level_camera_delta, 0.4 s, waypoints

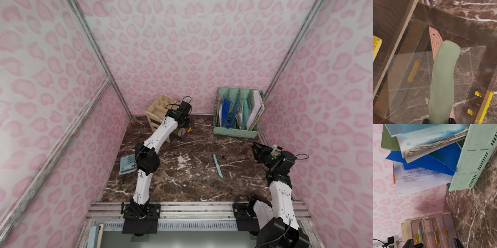R 384 684 391, -26 25 93, 6 97 -25, 33. L -47 696 571, 0 85 52, 99 6 -11, 17. Camera 898, -2 77 63, 100 2 0

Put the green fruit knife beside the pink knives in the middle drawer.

R500500500500500500501 L490507532501497503483
